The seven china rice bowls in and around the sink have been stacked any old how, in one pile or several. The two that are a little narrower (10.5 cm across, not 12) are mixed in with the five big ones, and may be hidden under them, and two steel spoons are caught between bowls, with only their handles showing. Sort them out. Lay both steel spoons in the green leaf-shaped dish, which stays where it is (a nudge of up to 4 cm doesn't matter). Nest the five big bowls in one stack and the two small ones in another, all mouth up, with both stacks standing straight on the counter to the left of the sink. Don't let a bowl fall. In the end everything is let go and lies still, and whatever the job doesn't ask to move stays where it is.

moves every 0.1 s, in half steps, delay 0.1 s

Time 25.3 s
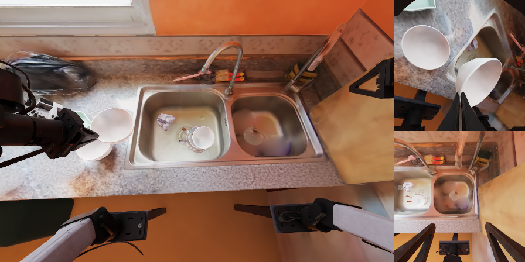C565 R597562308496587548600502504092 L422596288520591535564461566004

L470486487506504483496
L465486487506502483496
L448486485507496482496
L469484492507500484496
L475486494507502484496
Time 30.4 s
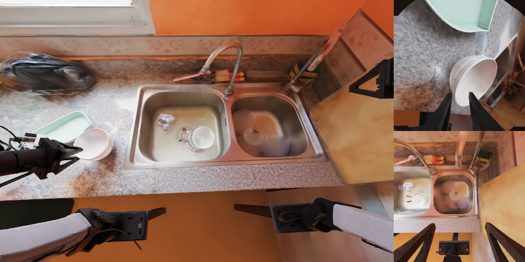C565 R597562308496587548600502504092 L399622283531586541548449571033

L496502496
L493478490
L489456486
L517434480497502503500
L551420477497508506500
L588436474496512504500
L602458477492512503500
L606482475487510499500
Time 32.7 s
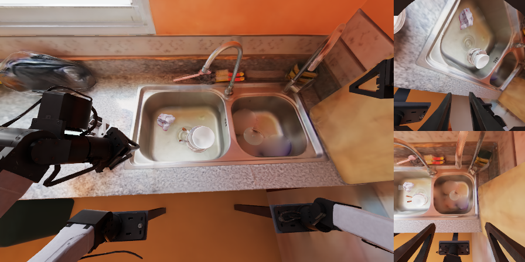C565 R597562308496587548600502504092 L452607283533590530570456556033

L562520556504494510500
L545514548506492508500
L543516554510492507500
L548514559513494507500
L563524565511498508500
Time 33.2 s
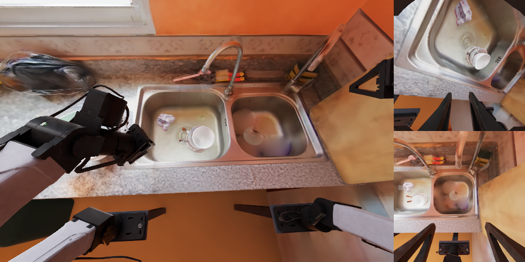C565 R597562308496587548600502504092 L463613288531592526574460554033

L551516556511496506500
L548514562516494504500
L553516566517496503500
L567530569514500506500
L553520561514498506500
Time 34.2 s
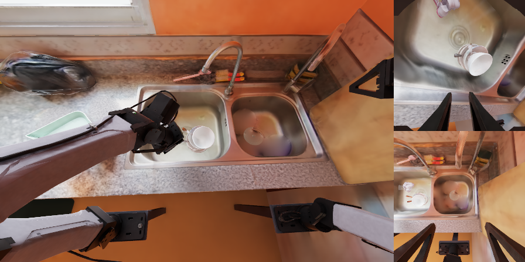C565 R597562308496587548600502504092 L483630299527594521582466546033

L551518556514498503500
L554524556514500503500
L547524549513500504500
L538520544511498503500
L531516539511496503500
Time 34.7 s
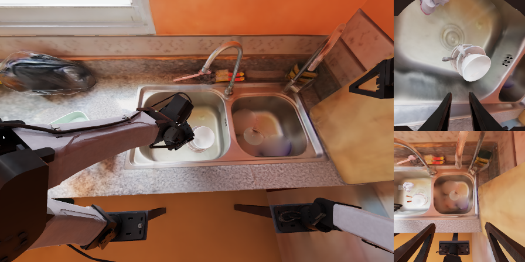C565 R597562308496587548600502504092 L490636304527594521584466543033

L526516534511496503500
L520516528511496503500
L519516527511496503500
L517514528511494503500
L517516525508494503500
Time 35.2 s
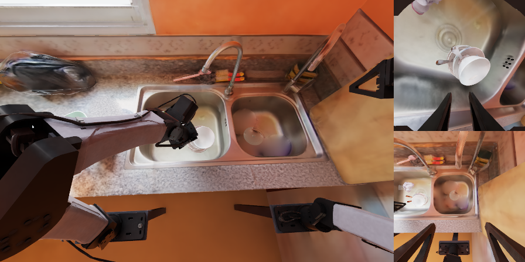C565 R597562308496587548600502504092 L493639306528593522584465541033

L514516523508494503500
L514512523508494503500
L513504524508494503500
L510502521508494503500
L510502521508494503500
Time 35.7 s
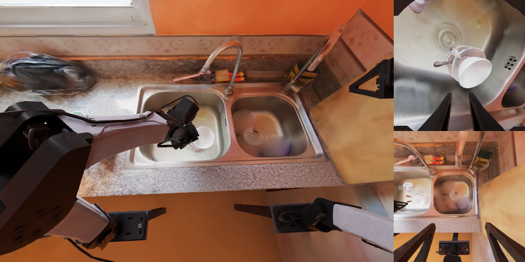C565 R597562308496587548600502504092 L493641307528594522584465541033

L510502521508494503500
L509502520508494503500
L509500517507496501500
L506498511504496501500
L503498508
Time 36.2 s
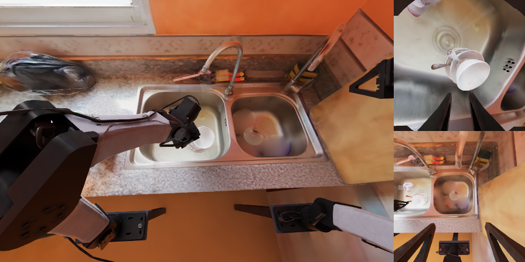C565 R597562308496587548600502504092 L495641309526593525584465542033

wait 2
L499502496
L499502496
L499502496
L499502496
L499502496
L499502496
L499502496
L499502496
L500518494504510504500
L503536494509518508500
L503556494514526511500
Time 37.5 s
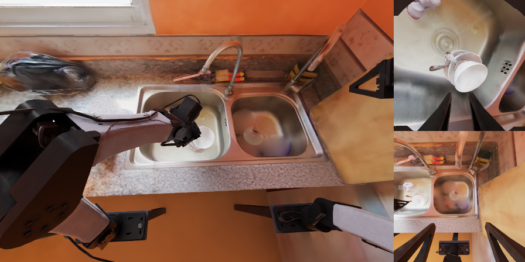C565 R597562308496587548600502504092 L496642310526593527584464540033

L500570494516530515500
L500560503514524511500
L506546514513516507500
L506524517511510503500
L501512513508506503500
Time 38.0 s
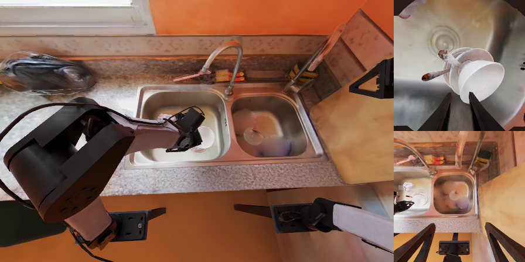C565 R597562308496587548600502504092 L497653309524593528590468529033

L500502508507506501500
L499500504504506501500
L497502503504506501500
L496502501503504503500
L496502501
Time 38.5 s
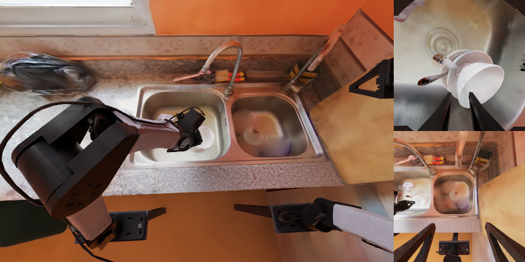C565 R597562308496587548600502504092 L497653310525592530590467527033

L496504499
L496504499500502503466
L496504499499500501466
L496504496499500501486
L496504496
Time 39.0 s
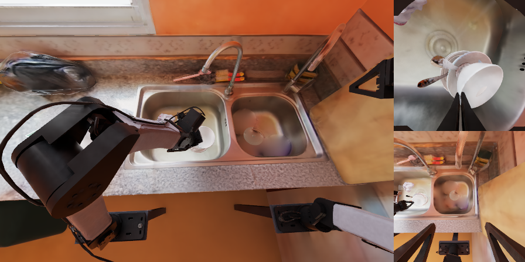C565 R597562308496587548600502504092 L497653310524592531591467526004

L496504496
L496504496
L500480492
L501458487
L501420482
L503384477
L484354493500492494496
L466340517504488490496
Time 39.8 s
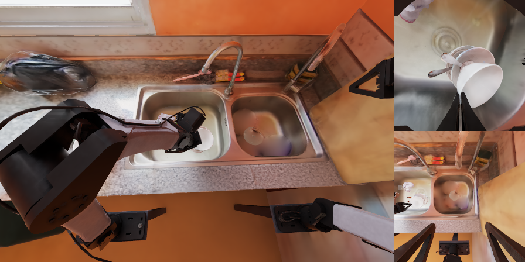C565 R597562308496587548600502504092 L495645305520594526593473526004

L442344536503482486496
L418354546501480484496
L407368543499482484496
L407374537499486484496
L422386530500490483496
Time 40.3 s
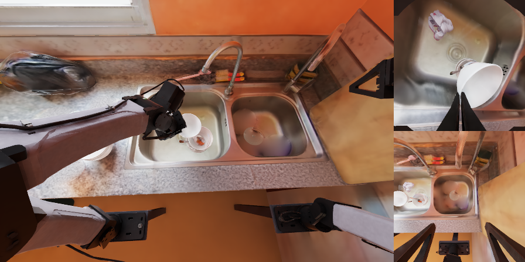C565 R597562308496587548600502504092 L476626313518594529587471541004

L432398529503494483496
L441406526503496483496
L468420519504500484496
L466424523507500484496
L459428524508498483496
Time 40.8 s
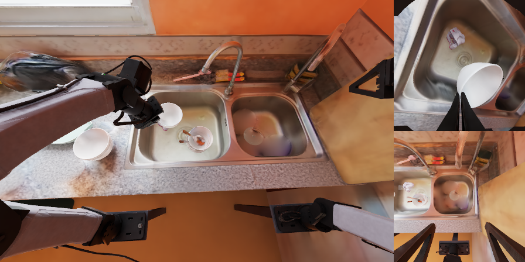C565 R597562308496587548600502504092 L461618317518595526583471548004

L441426531508494483496
L456432530510496484496
L461438531510498484496
L458448531507500484496
L442454536506498483496
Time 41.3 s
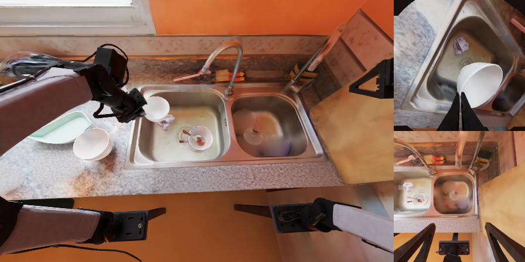C565 R597562308496587548600502504092 L449614321520594527578468554004

L455460531506496486496
L456464530506498486496
L458464528506500486496
L445464538507498484496
L453464533507496487496
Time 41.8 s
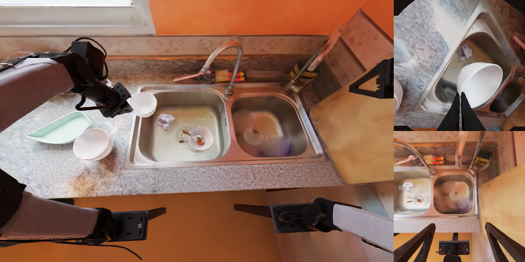C565 R597562308496587548600502504092 L434614326520594527574467559004

L455466531507496487496
L455466531506498486496
L442468538507496484496
L452468531508496486496
L452470528507496487496
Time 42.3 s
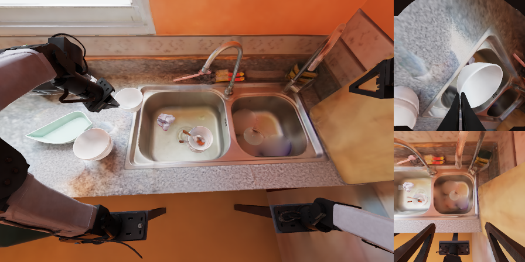C565 R597562308496587548600502504092 L422615330520594527569467564004

L455470531507498484496
L442472541507496484496
L453470530508496486496
L456472524507496487496
L468470524507498487496
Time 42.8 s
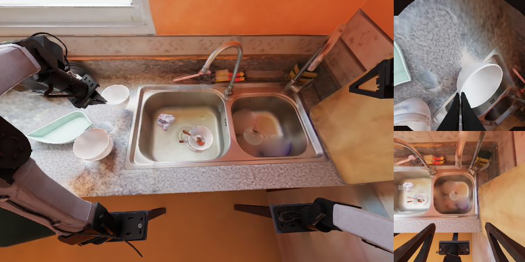C565 R597562308496587548600502504092 L407617334520594527564467569004

L466470531508498486496
L465472527508496486496
L472470520507496487496
L489466514507498487496
L496468513507500487496
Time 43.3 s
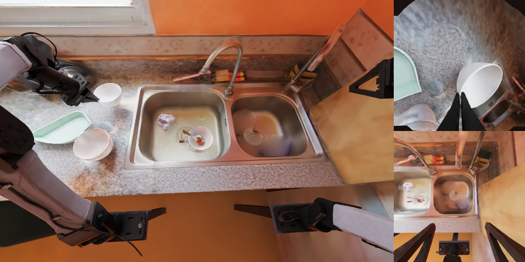C565 R597562308496587548600502504092 L399618338520594527562466571004

L499472513508500489496
L496476516508500489496
L493476516508500489496
L492476517510500487496
L492474517511500489496
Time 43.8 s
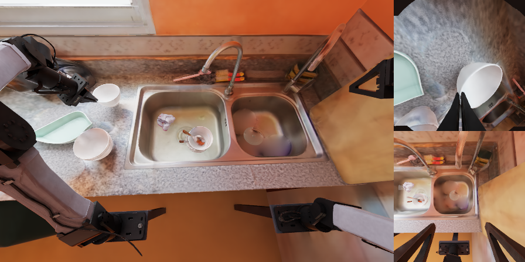C565 R597562308496587548600502504092 L397620339521594526561466572004

L497470514511500489496
L501468516510500490496
L506464517510500490496
L507464516510500490496
L507464513510500490496
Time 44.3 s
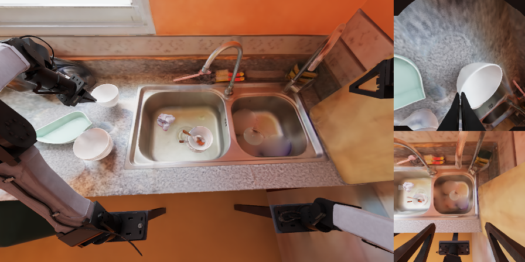C565 R597562308496587548600502504092 L395621339521594527560466572004

L509466511510500490496
L507470510510500490496
L506478506507500493496
L506484503504500496496
L503488503
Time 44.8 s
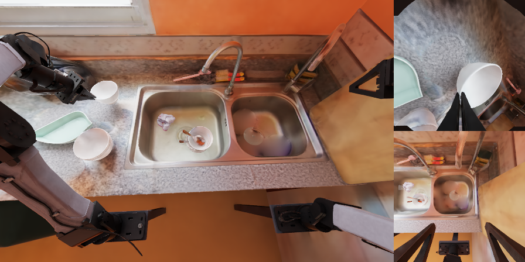C565 R597562308496587548600502504092 L396618340525592529559461571004

L501490501
L499492501
L499492501
L499492501
L499492501
L499494501
L499494501
L499494501
L500494500
L500494500
L500494500
L499494499
L500512500501502501496
L500532503504506501496
L500548500504506501496
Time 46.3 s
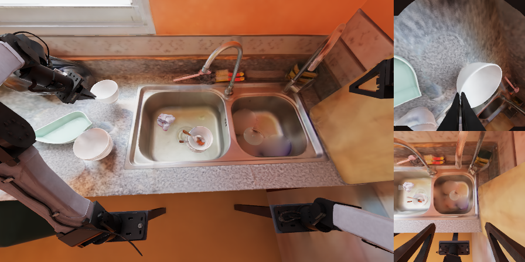C565 R597562308496587548600502504092 L396618341526592530559460571004

L501560499
L500544503
L499526507504502501496
L496514510506502503496
L499516507
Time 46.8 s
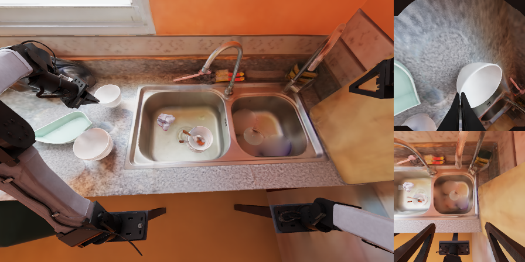C565 R597562308496587548600502504092 L397623340526592530560460570004

L500516503
L501516501
L500514500500502500530
L501510501501502499530
L500506500500502500522
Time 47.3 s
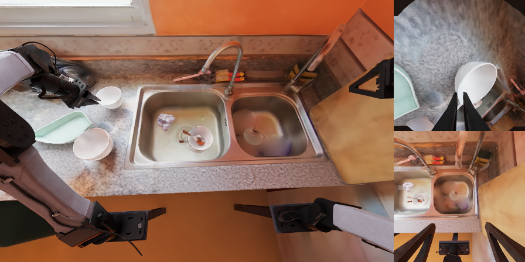C565 R597562308496587548600502504092 L396624341526591531560460569022

L501508496
L501508493
L501508493
L499486490
L496464487
L517450472496502499500
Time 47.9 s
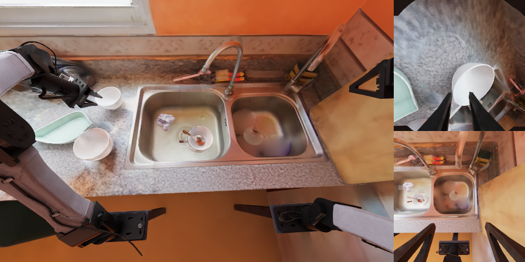C565 R597562308496587548600502504092 L397624341526591532561459568033

L538438462497504500500
L538446464
L556476457494506500500
L573508457492510500500
L587530452490512499500
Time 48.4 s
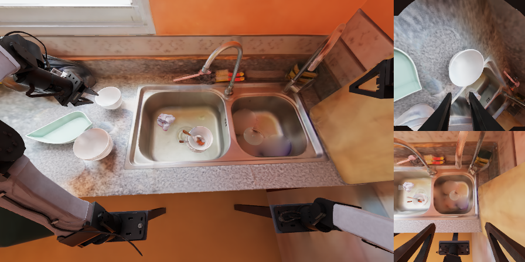C565 R597562308496587548600502504092 L403616334527591531563459566033

L585524460493510501500
L575512470499508504500
L571508474503504506500
L571512471501504507500
L569516470499502507500
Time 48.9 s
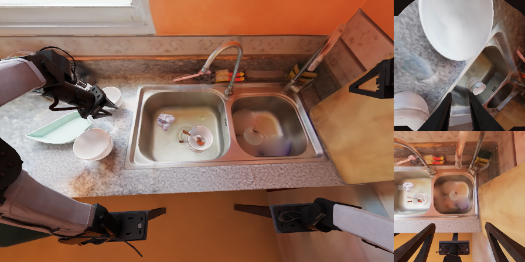C565 R597562308496587548600502504092 L422620324531592525570460560033

L566516473499502507500
L566518473499500507500
L568518471499500507500
L568516471499500507500
L568518474499500507500
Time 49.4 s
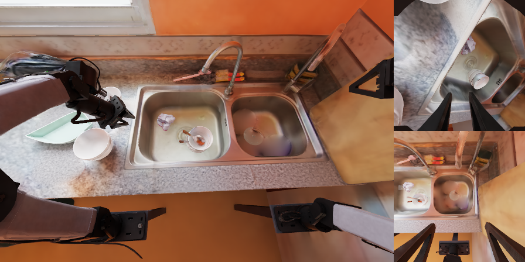C565 R597562308496587548600502504092 L439623316532592522575461554033

L568518474499498507500
L568520474499498507500
L569522478499496507500
L568524483499496507500
L569526487499494507500
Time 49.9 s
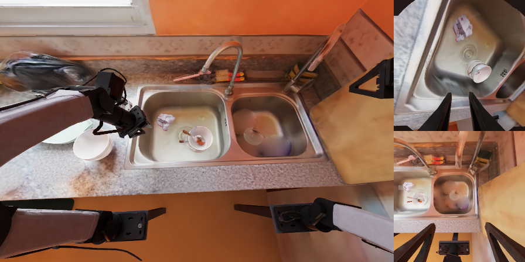C565 R597562308496587548600502504092 L455626309533593518579463549033

L571528491501492507500
L572530495501490507500
L572530498501490507500
L572536507501488507500
L571546511499486507500
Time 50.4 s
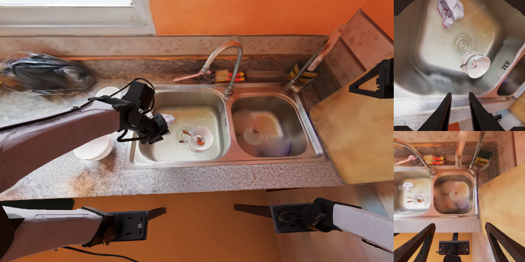C565 R597562308496587548600502504092 L471629306534593517581462545033

L571556511496484507500
L565554514497484508500
L561542521501484507500
L552532529504486504500
L545524534504486504500
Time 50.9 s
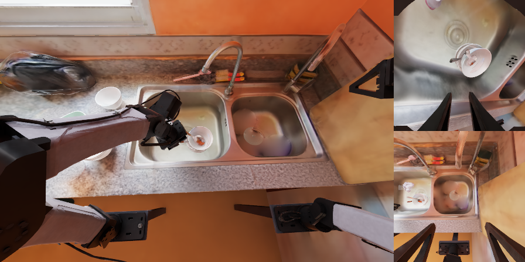C565 R597562308496587548600502504092 L486638303532593515581465546033

L538522532504486504500
L526518528504488504500
L517524523503488506500
L510528521503490506500
L511532520501490507500
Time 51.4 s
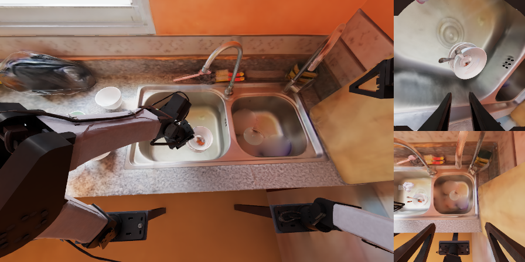C565 R597562308496587548600502504092 L491639305533593517580463548033

L511532517501492507500
L511532517501492507500
L511530517503492506500
L510528518503492506500
L506524517504492507500
